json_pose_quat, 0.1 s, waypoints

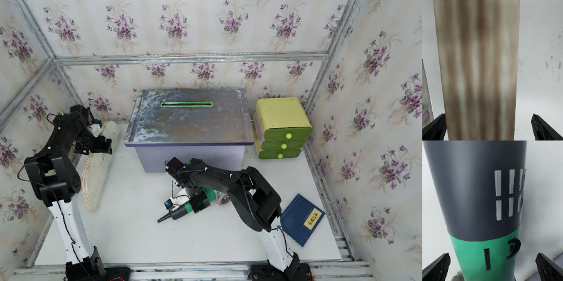R 277 -10 46, 13 -2 -99, 87 48 11, 96. L 473 414 107, 19 2 -98, 1 -100 -1, 95. Camera -133 -69 887, 65 -1 -76, -2 -100 0
{"right": {"position": [0.277, -0.010, 0.046], "rotation": [0.061, 0.510, 0.858, 0.027], "gripper": 0.096}, "left": {"position": [0.473, 0.414, 0.107], "rotation": [0.007, -0.995, -0.006, -0.097], "gripper": 0.095}}

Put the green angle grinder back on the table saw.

{"right": {"position": [0.246, -0.056, 0.062], "rotation": [0.060, 0.508, 0.859, -0.003]}, "left": {"position": [0.443, 0.396, 0.130], "rotation": [-0.021, -0.995, 0.003, -0.096], "gripper": 0.096}}
